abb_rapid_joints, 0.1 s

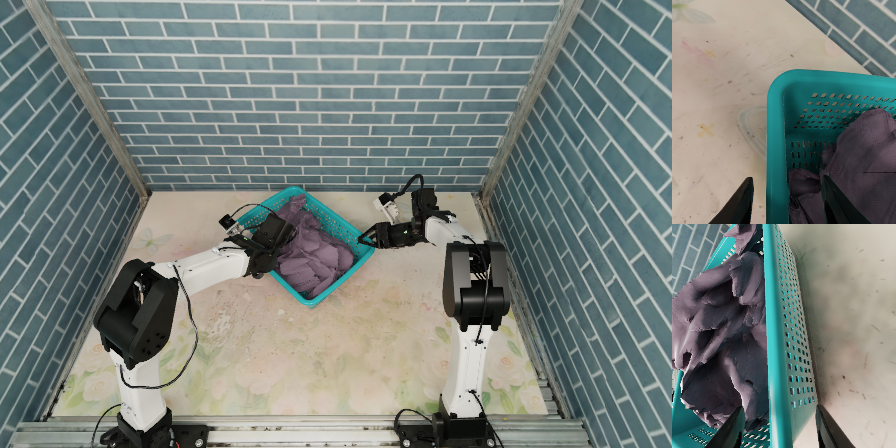R joints 2 122 89 -32 -54 -7, 467 -155 103, 23 82 -53, 47 -57 -67, 51. L joints -32 111 78 -28 -43 -71, 436 163 106, 66 39 -65, 66 -71 25, 50. Camera -134 -60 880, 65 -1 -76, 0 -100 1
T_ROB_R: MoveAbsJ [1.6,121.7,89.4,-32.4,-53.9,-7.5], vmax, fine, tool0;
T_ROB_R: g_MoveTo 50.7;
T_ROB_L: MoveAbsJ [-32.3,111.4,77.7,-28.3,-42.7,-70.6], vmax, fine, tool0;
T_ROB_L: g_MoveTo 50.3;

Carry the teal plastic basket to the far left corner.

T_ROB_R: MoveAbsJ [1.8,122.4,88.9,-31.4,-55.8,-8.3], vmax, fine, tool0;
T_ROB_R: g_MoveTo 51.3;
T_ROB_L: MoveAbsJ [-32.4,111.8,77.1,-28.0,-44.6,-70.9], vmax, fine, tool0;
T_ROB_L: g_MoveTo 51.4;
